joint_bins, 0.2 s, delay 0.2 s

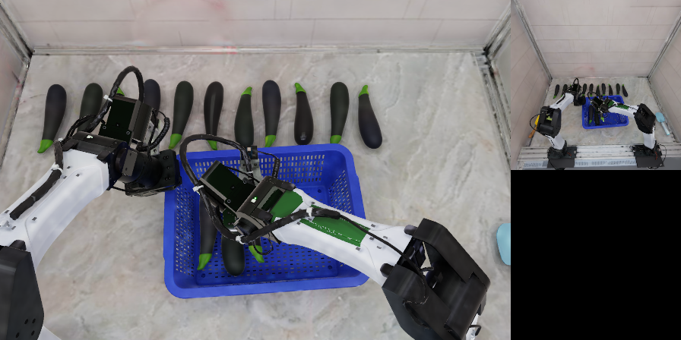R joints 53 115 85 -42 17 47, 307 18 74, 42 4 -91, -6 100 2, 39. L joints -14 98 68 -41 16 -23, 356 164 98, 23 -35 -91, -5 93 -37, 13. Camera 0 7 883, 43 0 -90, -1 -100 0

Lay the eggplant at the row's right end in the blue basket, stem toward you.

127 130 126 132 128 127 91 128 128 128 128 128 128 19
